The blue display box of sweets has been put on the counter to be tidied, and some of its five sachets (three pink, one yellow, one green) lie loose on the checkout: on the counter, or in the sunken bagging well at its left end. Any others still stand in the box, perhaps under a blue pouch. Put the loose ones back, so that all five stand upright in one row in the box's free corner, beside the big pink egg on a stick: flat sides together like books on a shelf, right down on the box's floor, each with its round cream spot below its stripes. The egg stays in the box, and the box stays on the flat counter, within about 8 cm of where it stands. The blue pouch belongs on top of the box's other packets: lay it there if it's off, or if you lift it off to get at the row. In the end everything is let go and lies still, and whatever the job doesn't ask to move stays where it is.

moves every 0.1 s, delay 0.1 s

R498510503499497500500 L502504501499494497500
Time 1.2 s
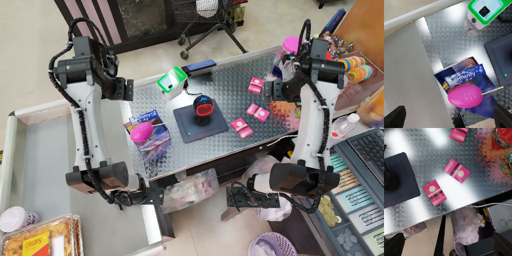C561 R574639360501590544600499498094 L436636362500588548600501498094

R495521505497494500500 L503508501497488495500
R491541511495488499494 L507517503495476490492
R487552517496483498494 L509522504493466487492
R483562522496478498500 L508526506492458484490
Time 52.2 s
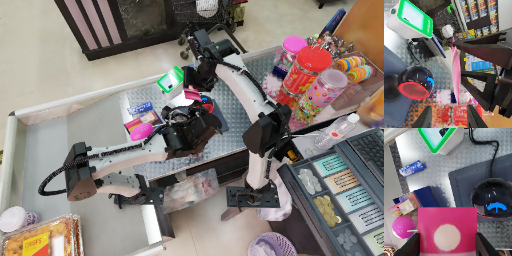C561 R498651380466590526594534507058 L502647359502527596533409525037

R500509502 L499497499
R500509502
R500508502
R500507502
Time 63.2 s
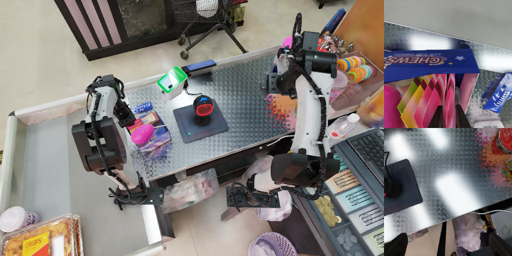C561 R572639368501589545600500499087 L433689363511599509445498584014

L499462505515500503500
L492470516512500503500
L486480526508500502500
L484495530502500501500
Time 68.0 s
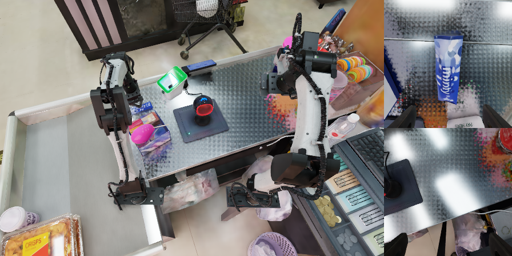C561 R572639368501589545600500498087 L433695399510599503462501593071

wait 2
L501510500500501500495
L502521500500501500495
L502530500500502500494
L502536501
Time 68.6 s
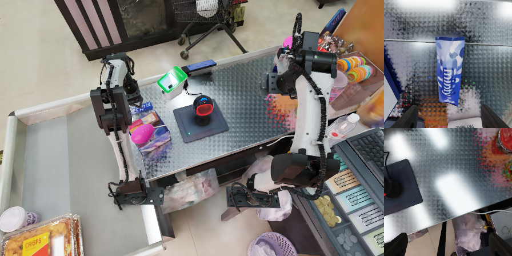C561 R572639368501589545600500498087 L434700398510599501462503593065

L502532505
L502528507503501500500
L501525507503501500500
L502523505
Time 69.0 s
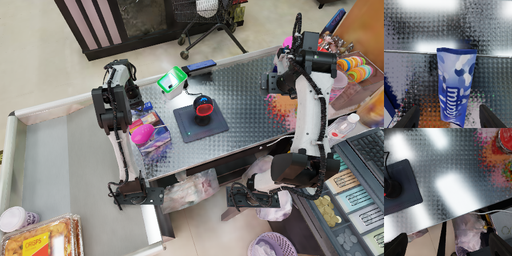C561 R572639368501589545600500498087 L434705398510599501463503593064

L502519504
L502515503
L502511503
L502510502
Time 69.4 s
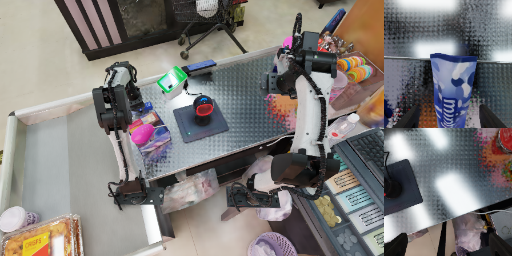C561 R572639368501589545600500498087 L433708399510599502463502593064

L502510501
L502510501
L502508501
L502505502
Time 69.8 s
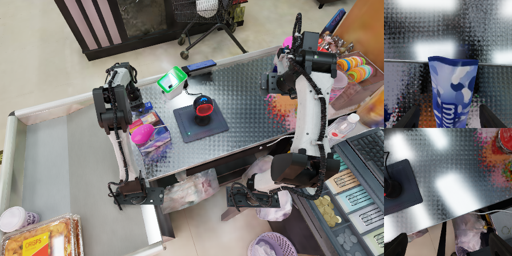C561 R572639368501589545600500498087 L433710399510599502463502593064

L502502501
hold
hold
hold
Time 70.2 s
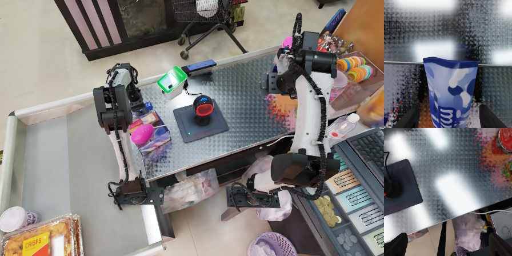C561 R572639368501589545600500498087 L434710399510599503464501593064

hold
L500499499500500500460
L500500499500500500460
L500499500500500500478
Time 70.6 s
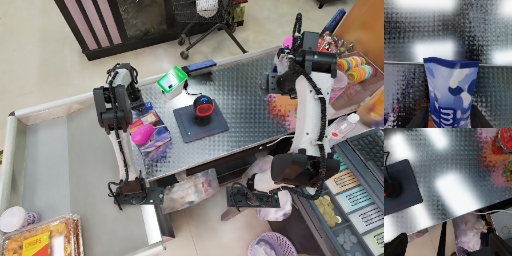C561 R572639368501589545600500498087 L434710399510599503464501593028

L500499500500500500495
L500499500500500500495
L500499500500500500495
L500488500500500500505
L500476500
L503455493501500499500
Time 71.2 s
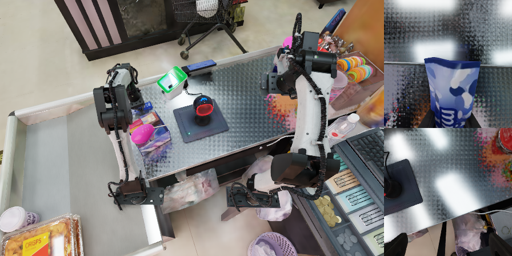C561 R572639368501589545600500498087 L434710399510599502464501593028

L506436488
L512421476504499498500
L519408468507499497500
L526409455508498497500
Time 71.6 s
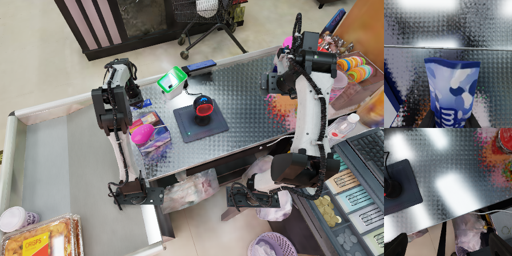C561 R572639368501589545600500498087 L436695395510599504465500594028

L531420444507498497500
L535446432504498497500
L537465427502498498500
L529487441499497498500
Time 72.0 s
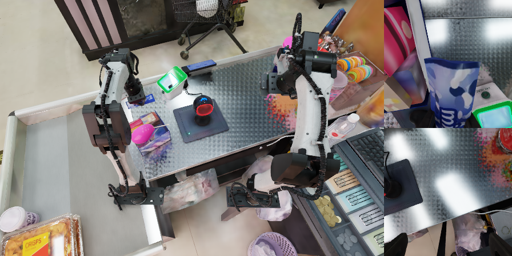C561 R572639368501589545600500498087 L449676376510599512469492595028

L519501458497496499500
L507510479495495500500
L502514491494495500500
L500505499498496500500
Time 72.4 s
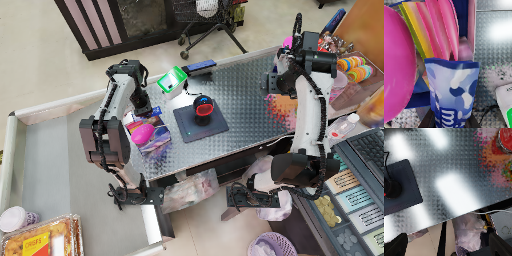C561 R572639368501589545600500498087 L452679368511599506468498595028

L500502501499496500500
L500500501500496500500
L500499501501497500500
L500499501501497500500
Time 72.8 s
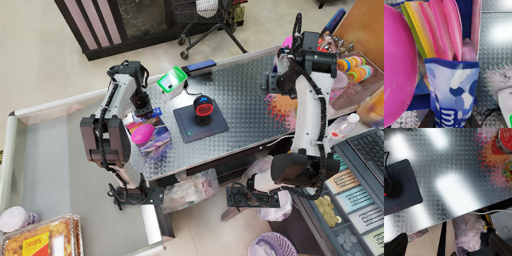C561 R572639368501589545600500498087 L452679368511599505467499594028

L500504501498497500500
L500509502496497500500
L500509502497498500500
L500505501
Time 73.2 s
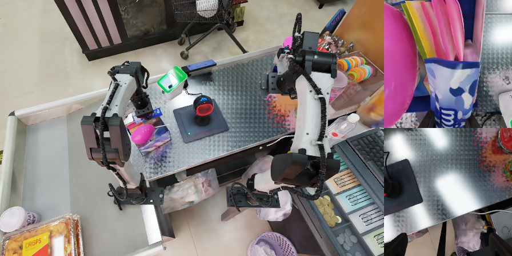C561 R572639368501589545600500498087 L452682368510599501465502594028

L500500501500499500521
L500499501501499500521
L500499500500499500512
hold
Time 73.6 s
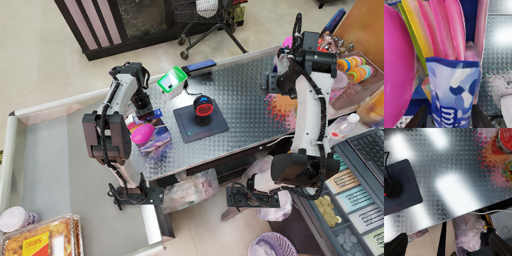C561 R572639368501589545600500498087 L452682368510599501465502594047

hold
hold
L499488500505500500500
L499478500509500500500
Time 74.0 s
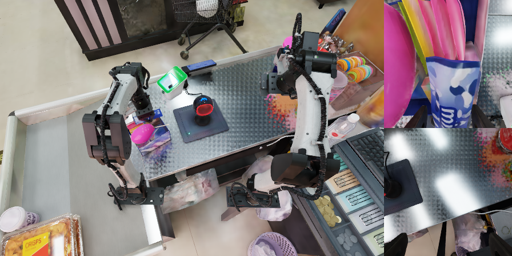C561 R572639368501589545600500498087 L452682368510599501464502593047

L496463499514500499500
L493450498518500499500
L480443496515500499512
L469442495510500499512
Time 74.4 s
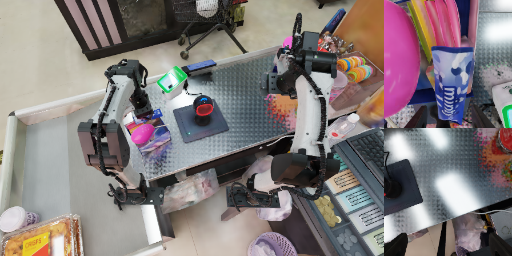C561 R572639368501589545600500498087 L452672368511598514464490593053

L466451492505501500511
L473462486501503500505
L488478484498505499500
L495487487498505498500
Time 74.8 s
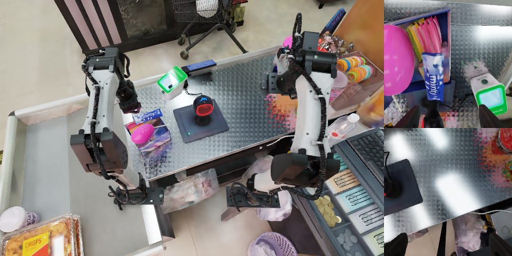C561 R572639368501589545600500498087 L441660367508598520462485591063

L499493491498504498500
L500493494499503498500
L500493496500503498500
L500492497501502498500
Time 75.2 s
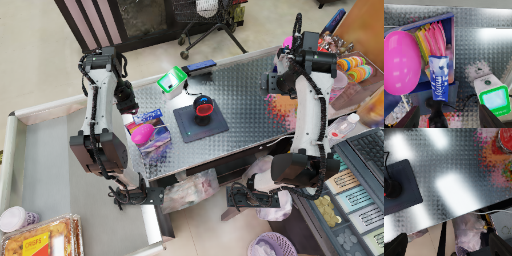C561 R572639368501589545600500498087 L441660365508598518463487592063

L500494498
L501496499
L501497499
L501498500
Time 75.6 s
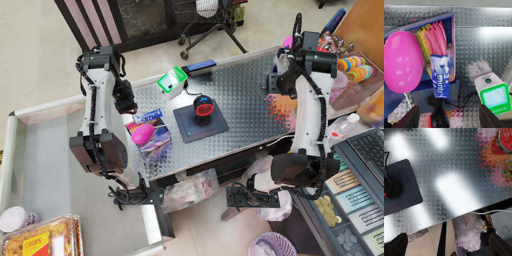C561 R572639368501589545600500498087 L441658365510598518464487593063

hold
hold
hold
hold
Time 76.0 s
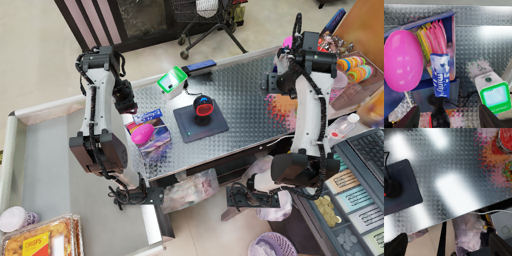C561 R572639368501589545600500498087 L441658365510598518465487593063

hold
hold
hold
hold
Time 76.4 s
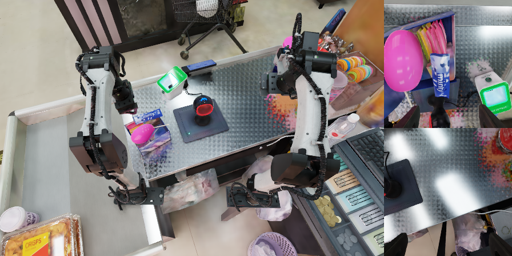C561 R572639368501589545600500498087 L441658365510598518465487593063

hold
hold
hold
hold
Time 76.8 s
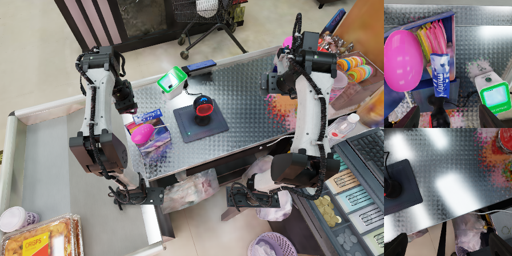C561 R572639368501589545600500498087 L441658365510598518465487593063

done
